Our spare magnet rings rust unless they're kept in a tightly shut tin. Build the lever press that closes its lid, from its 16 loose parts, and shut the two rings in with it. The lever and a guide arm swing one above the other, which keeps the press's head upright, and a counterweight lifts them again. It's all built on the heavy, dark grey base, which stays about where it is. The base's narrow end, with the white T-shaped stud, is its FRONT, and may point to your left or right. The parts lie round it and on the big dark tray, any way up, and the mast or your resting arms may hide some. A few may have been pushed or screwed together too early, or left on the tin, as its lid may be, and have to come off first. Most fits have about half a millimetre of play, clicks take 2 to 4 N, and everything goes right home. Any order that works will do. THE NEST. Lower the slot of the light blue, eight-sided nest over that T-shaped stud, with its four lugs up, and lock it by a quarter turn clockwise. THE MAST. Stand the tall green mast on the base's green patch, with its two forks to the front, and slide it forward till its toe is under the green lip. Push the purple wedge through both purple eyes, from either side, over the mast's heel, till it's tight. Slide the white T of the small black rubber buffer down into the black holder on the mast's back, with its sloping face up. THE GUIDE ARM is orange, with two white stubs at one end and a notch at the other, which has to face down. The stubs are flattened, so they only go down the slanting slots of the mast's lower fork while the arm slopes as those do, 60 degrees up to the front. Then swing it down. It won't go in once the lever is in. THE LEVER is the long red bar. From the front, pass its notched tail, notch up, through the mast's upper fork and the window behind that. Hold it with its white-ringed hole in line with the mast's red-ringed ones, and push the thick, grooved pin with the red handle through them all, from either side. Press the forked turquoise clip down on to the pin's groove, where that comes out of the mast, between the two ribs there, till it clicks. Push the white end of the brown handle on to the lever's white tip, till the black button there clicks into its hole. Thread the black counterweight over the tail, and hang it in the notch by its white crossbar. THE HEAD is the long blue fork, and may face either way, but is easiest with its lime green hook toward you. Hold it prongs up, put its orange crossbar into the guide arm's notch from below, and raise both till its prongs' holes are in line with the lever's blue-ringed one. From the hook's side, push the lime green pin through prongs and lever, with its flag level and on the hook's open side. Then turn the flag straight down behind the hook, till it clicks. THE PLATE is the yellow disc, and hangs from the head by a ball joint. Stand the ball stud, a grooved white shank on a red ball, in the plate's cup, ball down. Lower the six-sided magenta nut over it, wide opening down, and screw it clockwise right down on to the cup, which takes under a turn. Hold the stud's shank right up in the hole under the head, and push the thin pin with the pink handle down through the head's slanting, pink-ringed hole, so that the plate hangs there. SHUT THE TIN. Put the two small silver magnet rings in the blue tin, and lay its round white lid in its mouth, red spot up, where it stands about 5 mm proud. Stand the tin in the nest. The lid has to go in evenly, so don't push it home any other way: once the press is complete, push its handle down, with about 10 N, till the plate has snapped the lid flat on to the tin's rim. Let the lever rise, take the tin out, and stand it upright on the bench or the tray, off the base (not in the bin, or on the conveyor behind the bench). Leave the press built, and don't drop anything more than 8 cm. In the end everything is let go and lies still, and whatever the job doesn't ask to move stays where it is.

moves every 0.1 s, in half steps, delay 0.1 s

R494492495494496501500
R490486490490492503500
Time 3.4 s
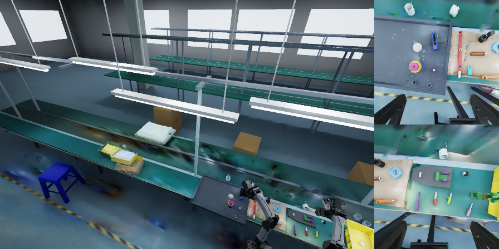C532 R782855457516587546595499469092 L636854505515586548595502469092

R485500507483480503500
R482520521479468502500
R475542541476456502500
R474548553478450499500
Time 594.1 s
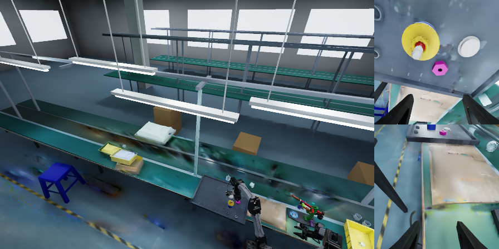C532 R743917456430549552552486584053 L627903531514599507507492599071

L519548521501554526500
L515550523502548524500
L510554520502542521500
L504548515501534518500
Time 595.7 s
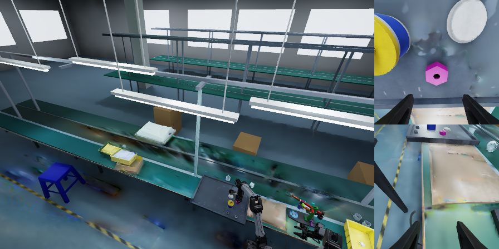C532 R743917456430549552552486584053 L636917534506600502544496590071

L489516504502506511500
L489514504502506511500
L492512504501504508500
L493508502501504506500
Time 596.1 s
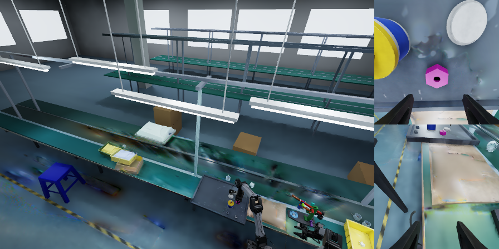C532 R743917456430549552552486584053 L635918534504600502545497589071

L496504502
hold
hold
hold
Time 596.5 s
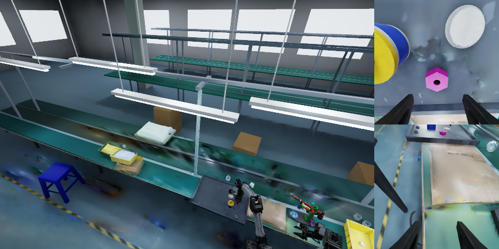C532 R743917456430549552552486584053 L634918535501600503547497588071

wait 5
L500506500
L500512503503500500500
L500516503
L500518503
L500514507
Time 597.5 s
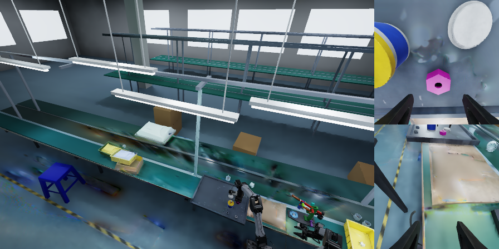C532 R743917456430549552552486584053 L634921534502600502547498588071

L500514507
L500516507
L499518504
L501518506
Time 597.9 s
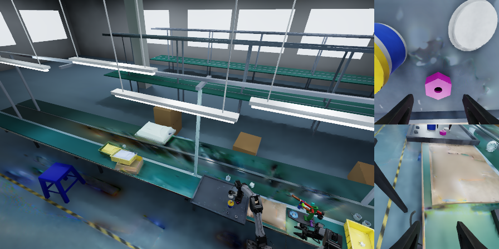C532 R743917456430549552552486584053 L634923534501600502547497588071

L499520504
L501520506500498500500
L499520504
L500520503
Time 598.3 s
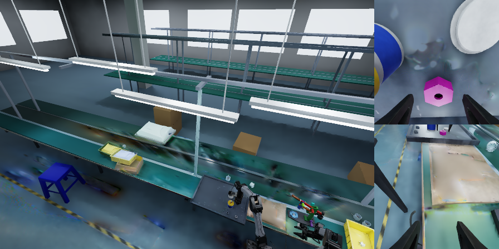C532 R743917456430549552552486584053 L634926534501600502547498588071

L502516501
L502510501
L500504503
L499500504
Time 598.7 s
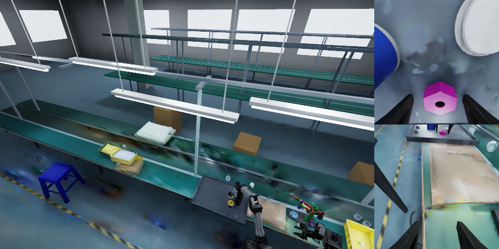C532 R743917456430549552552486584053 L635929534502600501547498588071

hold
hold
hold
hold
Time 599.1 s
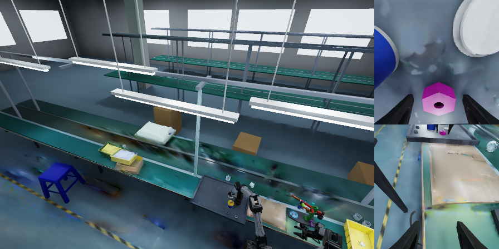C532 R743917456430549552552486584053 L635929534502600502547498588071

L499498502500498500460
L499498502500498500460
L499498502500498500460
L499498502500498500461
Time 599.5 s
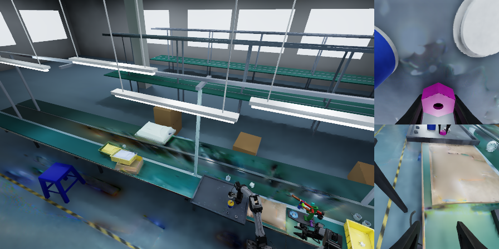C532 R743917456430549552552486584053 L635929534501600502547498588039

L499498502500498500461
L499498502500498500461
hold
hold
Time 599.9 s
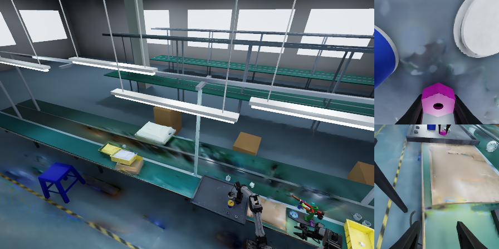C532 R743917456430549552552486584053 L635929534501600502547498588039

hold
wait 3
L500494500
L501488496
L502482494498500499490
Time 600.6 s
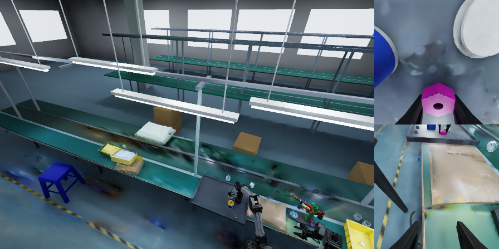C532 R743917456430549552552486584053 L635929535501600502546497589039

L500474493
L500462490496498499490
L496454485496496499490
L490438483497488498490
L485424479497482498490
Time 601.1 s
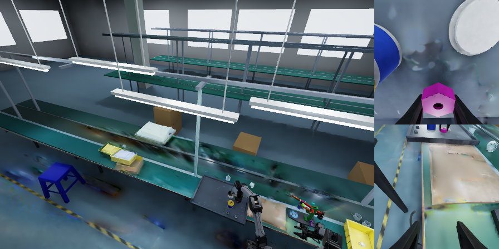C532 R743917456430549552552486584053 L635925535502600502546498589039

L481410479500470497490
L472402477501458498490
L466408472501450496490
L463410470502446497490
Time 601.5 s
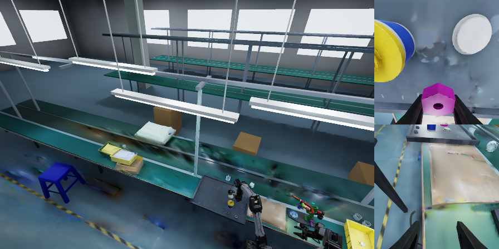C532 R743917456430549552552486584053 L632917535502600501534499594039

L465416469504444498490
L468420469505444496490
L469422472505444496490
L467422473507442498490
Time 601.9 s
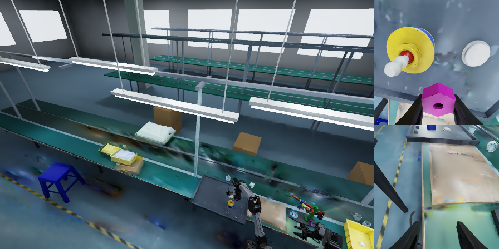C532 R743917456430549552552486584053 L627911533502600500508499600039

L467426473507442498490
L470430470507442498490
L470434470508442496490
L469434472510442497490
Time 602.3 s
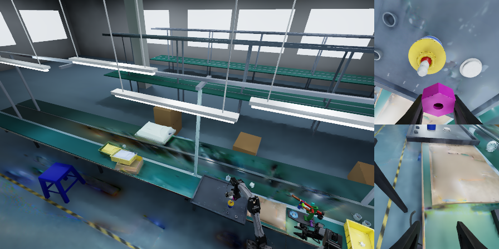C532 R743917456430549552552486584053 L621907531502600501480499598039

L467436473510442497490
L469438477511444498490
L471448479512446497490
L474456478512448497490
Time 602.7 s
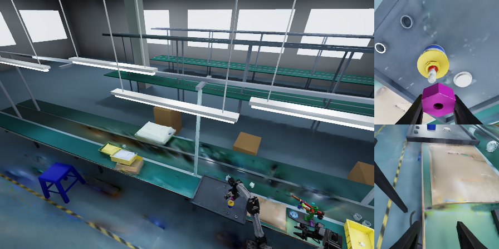C532 R743917456430549552552486584053 L616904529501600503455498589039

L480466480511458498490
L489478482510468497490
L495486486510476497490
L494486491510482497490
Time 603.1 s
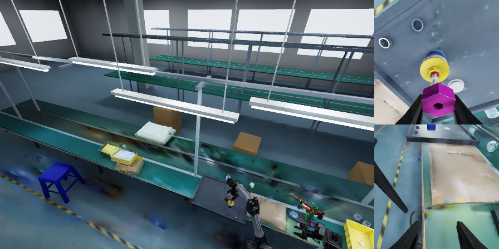C532 R743917456430549552552486584053 L613904527501600503438498579039

L496484492510486500490
L496482492510490500490
L498486489508492499490
L499480492510494500490
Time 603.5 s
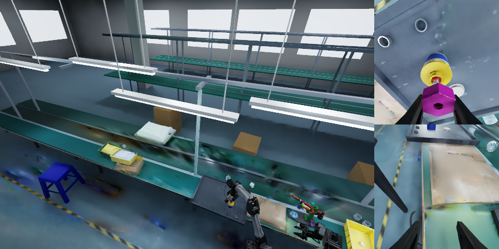C532 R743917456430549552552486584053 L613906526501600502434499575039

L498474493510496500490
L496468495512496501490
L496466495512498501490
L498466493510498500490
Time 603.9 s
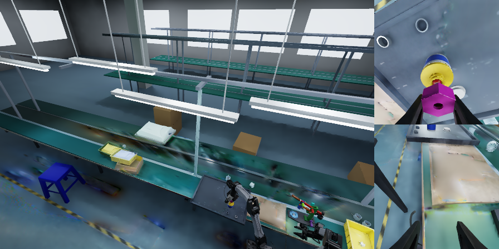C532 R743917456430549552552486584053 L613908526501600502433499574039

L498468493510498500490
L499472494508498499490
L501482496506498499490
L503496500
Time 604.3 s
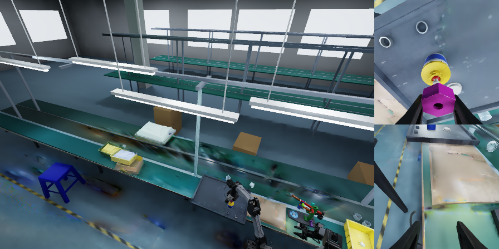C532 R743917456430549552552486584053 L612903525500600506432495573039

L504504501
L503506502
L502504501
L502504501
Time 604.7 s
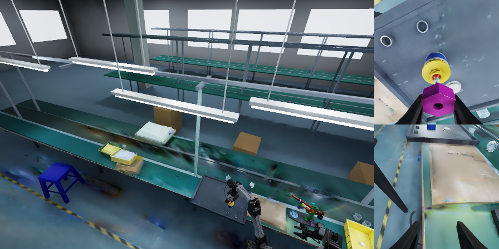C532 R743917456430549552552486584053 L612903525501600507432495573039

L500504500
L500504500
L500504500
L500504500
L500504500
L502506501
L502508501
L502512501498502499490
L504514501
L504514501497502498490
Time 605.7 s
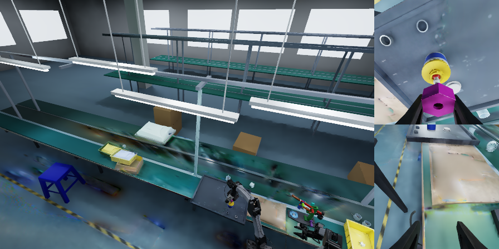C532 R743917456430549552552486584053 L612903525501600507432495573039

L506514502
L505516504496502499490
L505518504494502498490
L503522502494502498490
L503524502492502497490
L503526502492502497490
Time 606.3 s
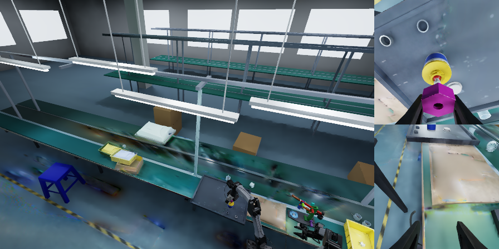C532 R743917456430549552552486584053 L612904525501600506432496573039

L503528502492502497490
L503526502492502497490
L505524504492502497490
L505526504492502497490
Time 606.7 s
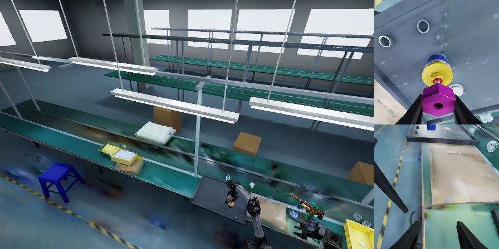C532 R743917456430549552552486584053 L612906525502600505432498573039

L503526502492502497490
L503522502494502498490
L503522502494502498490
L503520502494502498490
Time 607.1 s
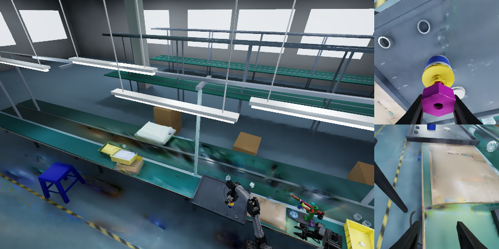C532 R743917456430549552552486584053 L612908525502600503432499573039

L503520502494502498490
L503520502494502498490
L503518502
L503516502
L502512504
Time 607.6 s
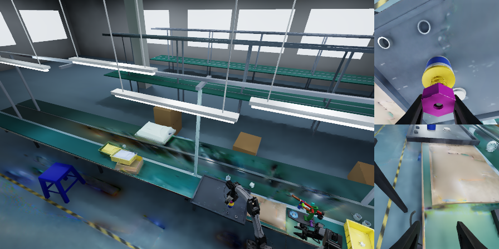C532 R743917456430549552552486584053 L612909525503600502432501573039

L500504503
L500496503
L502492501
L501494498
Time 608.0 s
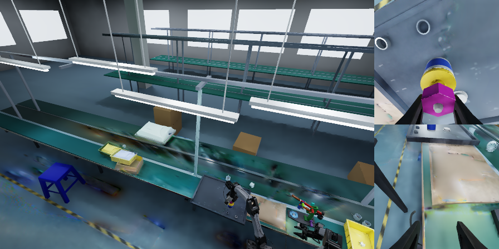C532 R743917456430549552552486584053 L612911525504600501432502573039

L502496497
L504498495
L504498495
L504498495
L504498495
L502498497
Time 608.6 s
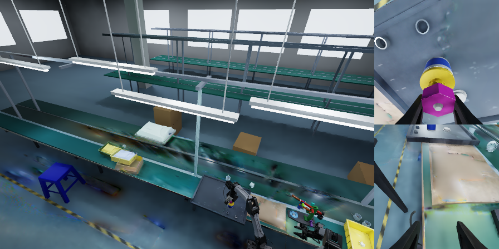C532 R743917456430549552552486584053 L612911525503600501432502573039

hold
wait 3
L499502502503500502490
L498506506504500505490
L499510504504500505490
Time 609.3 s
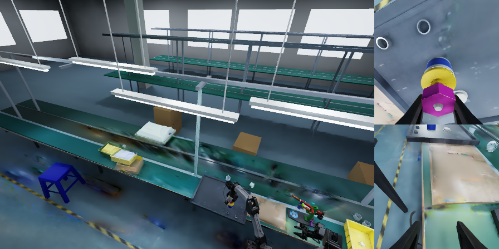C532 R743917456430549552552486584053 L613911525504600500432502573039

L499512504504500505490
L495508506505500506490
L491502508505498506490
L490498507507498508490
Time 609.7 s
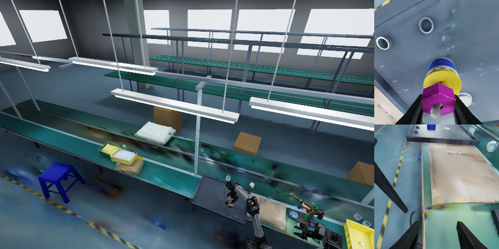C532 R743917456430549552552486584053 L614913524504600499433504574039

L490498507507498508490
L490498507505498506490
L490498507505498506490
L490498507505498506490
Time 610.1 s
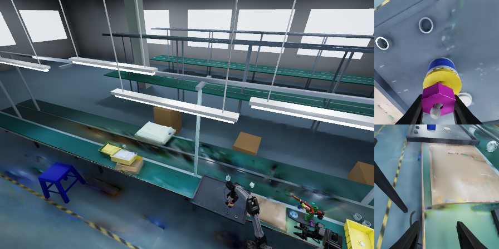C532 R743917456430549552552486584053 L614913524504600499433503574039

L490498507505498506490
L491498506504498505490
L494496505
L497496500
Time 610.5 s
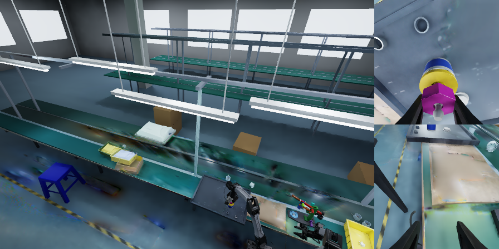C532 R743917456430549552552486584053 L613913525502600502432500574039

L500496497
L501496498
L501496498
L500496497
L501496498
L501496498
L501496498
L500496497
L501496498
L500500500
L500506500
L500508500
L501510498
L501510498
L501510498
L501510498
L501510498
L501510498
L502510501
L502508501
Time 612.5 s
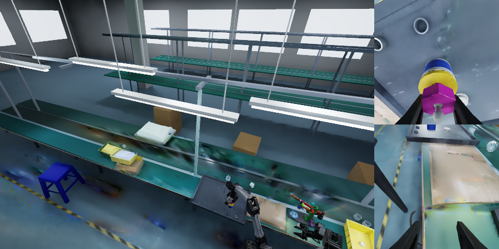C532 R743917456430549552552486584053 L613914525501600501432500573039

L500506500
hold
hold
hold
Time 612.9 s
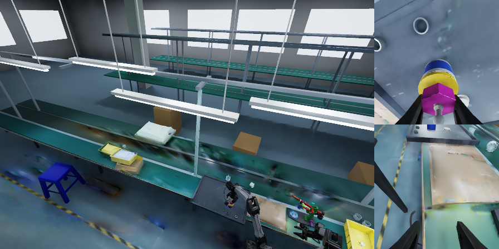C532 R743917456430549552552486584053 L613914525501600501432500573039

hold
L499500502500500500514
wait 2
L499500502500500500491
L499500502500500500491
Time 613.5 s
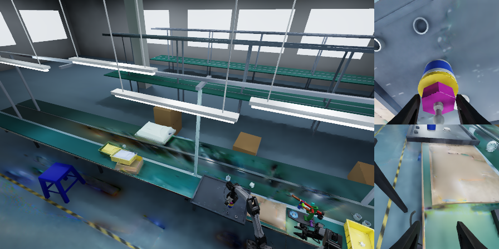C532 R743917456430549552552486584053 L613915525501600501432500573050

L499500502500500500495
L499498502
L499500502
L500500500
L499500502502522501500
L499500502502544501500
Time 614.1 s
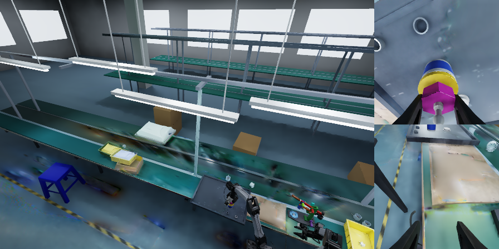C532 R743917456430549552552486584053 L613914525501600501432500574043

L500500500500586503500
L500500500502620504500
L499500502502644504500
L500502500501656506500
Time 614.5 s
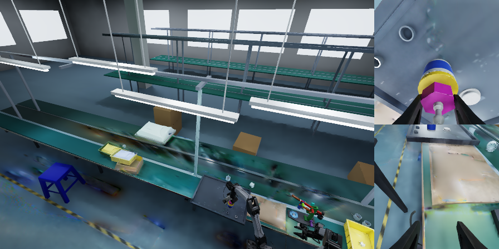C532 R743917456430549552552486584053 L613914525501600501463499593043

L500502500501662506500
L498502499501664506500
L497502500501666506500
L497502500501666506500
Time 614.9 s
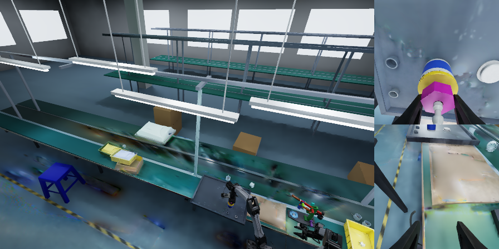C532 R743917456430549552552486584053 L613914526501600501536498593043

L497504500501666506500
L497504500501666506500
L497504500501668506500
L499504502500668503500
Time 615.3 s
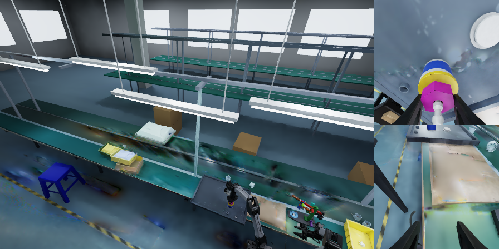C532 R743917456430549552552486584053 L612914526500600501591499542043

L499504502500668503500
L499506502500668503500
L499506502500666503500
L500506503500666503500
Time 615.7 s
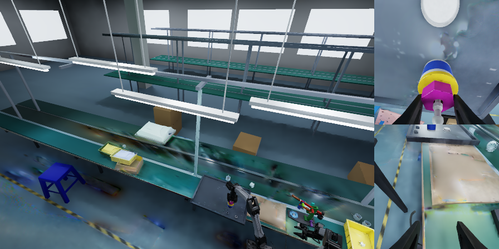C532 R743917456430549552552486584053 L612914526500600502594501466043

L500506503500666503500
L500506503500668503500
L500506503500646503500
L502508504502624501500
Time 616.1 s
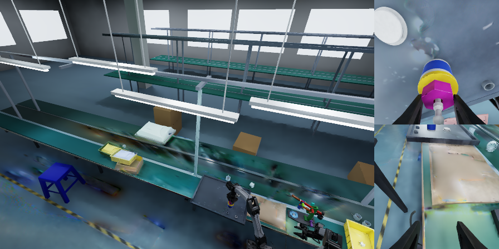C532 R743917456430549552552486584053 L612914526500600502545502411043

L503508502500582500500
L503508502501552498500
L503508502501530498500
L504508501500518497500
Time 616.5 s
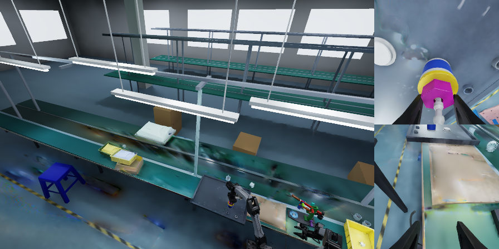C532 R743917456430549552552486584053 L612914526499600502508502400043

L504508501500512497500
L504508501500508497500
L504508501500506497500
L504506501
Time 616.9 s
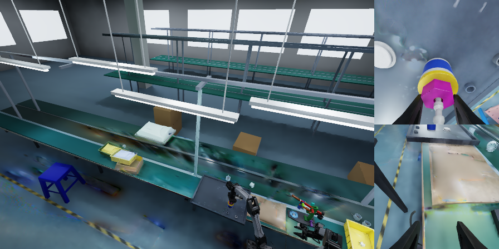C532 R743917456430549552552486584053 L612914526499600502502502400043

L506506499
L506506499
L506506499
L504506498
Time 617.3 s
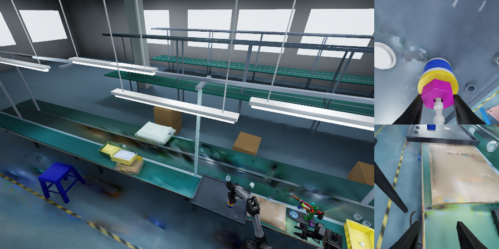C532 R743917456430549552552486584053 L612915526499600502501502400043

L504506498
L506506499500500497524
L504504498500500497524
L503502500500500497513
hold
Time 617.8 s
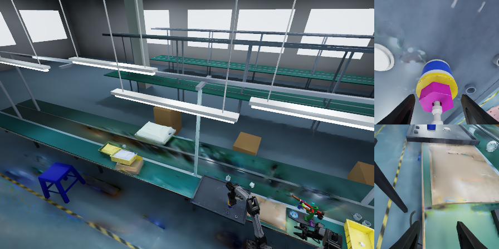C532 R743917456430549552552486584053 L612915525500600502501502400067

hold
hold
L499498502500478500500
L499498502501454498500
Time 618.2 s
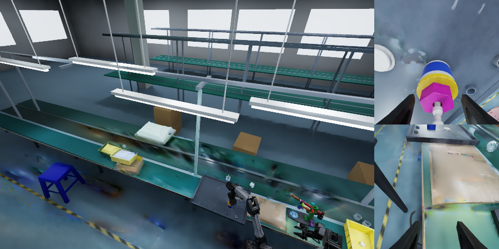C532 R743917456430549552552486584053 L613915526500600502501502400067

L499498502500412497500
L499500502500378497500
L499500502501354496500
L499500502501342496500
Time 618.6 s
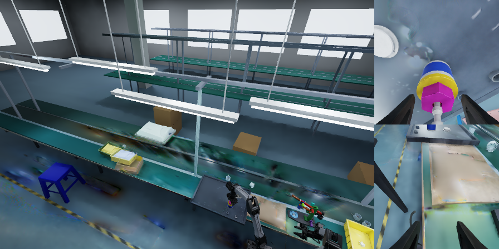C532 R743917456430549552552486584053 L613915526500600502538502407067

L499500502501336496500
L496500502501334496500
L496500502501332496500
L498502503501332496500
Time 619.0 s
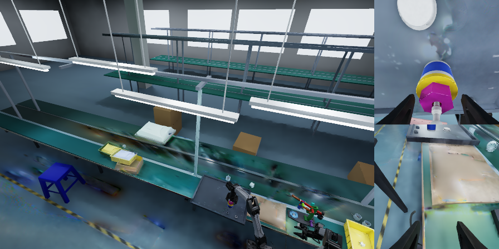C532 R743917456430549552552486584053 L613915526500600502591501458067

L496502502501330496500
L496502502501330496500
L496502502500352497500
L496502502500374497500
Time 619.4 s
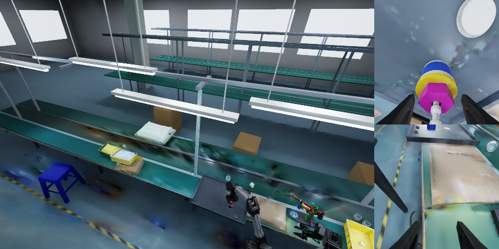C532 R743917456430549552552486584053 L612915526500600502594499533067

L494502501498416499476
L494502501500448500476
L494502501500470500486
L494502501499482502500
